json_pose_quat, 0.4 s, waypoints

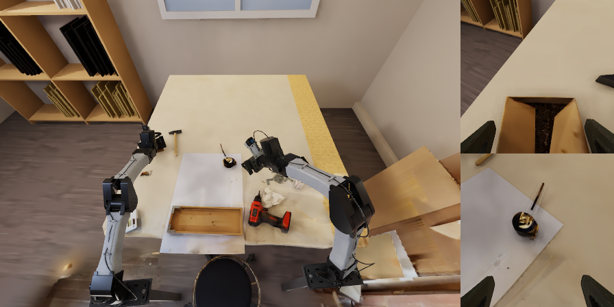R 472 -140 137, 59 45 -67, 61 -80 0, 92. L 713 397 49, 81 27 -53, 31 -95 0, 91. Camera -53 -19 860, 62 -3 -78, -7 -100 -2
{"right": {"position": [0.472, -0.140, 0.137], "rotation": [0.129, -0.867, -0.293, -0.383], "gripper": 0.092}, "left": {"position": [0.713, 0.397, 0.049], "rotation": [0.079, -0.863, -0.138, -0.480], "gripper": 0.091}}

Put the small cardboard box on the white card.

{"right": {"position": [0.473, -0.141, 0.138], "rotation": [0.127, -0.867, -0.295, -0.381]}, "left": {"position": [0.711, 0.396, 0.026], "rotation": [0.081, -0.869, -0.137, -0.468], "gripper": 0.092}}
